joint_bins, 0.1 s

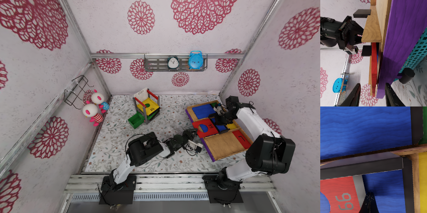R joints -10 94 76 -62 -8 -14, 331 -339 136, 21 10 -97, 11 -99 -7, 0. L joints -63 127 57 70 -7 88, 278 -180 127, 57 -82 0, 0 1 -100, 41. Camera -61 61 800, 64 0 -77, -1 -100 0

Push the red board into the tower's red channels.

127 127 127 129 128 128 0 128 128 128 128 128 128 112
